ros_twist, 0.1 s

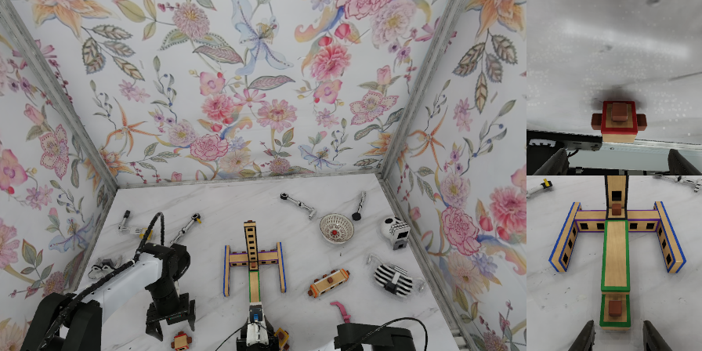R 175 -6 65, 88 1 -48, 0 -100 -2, 38. L 165 208 58, -42 -8 -90, 22 -98 -1, 80. Camera -60 -28 866, 70 -3 -72, -6 -100 -2

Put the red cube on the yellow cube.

right_twist: {linear: {x: 0.000, y: 0.000, z: 0.000}, angular: {x: 0.00, y: 0.00, z: 0.00}}
right_gripper: {position: 0.037}
left_twist: {linear: {x: -0.023, y: 0.002, z: -0.047}, angular: {x: 0.02, y: 0.05, z: -0.03}}
left_gripper: {position: 0.080}
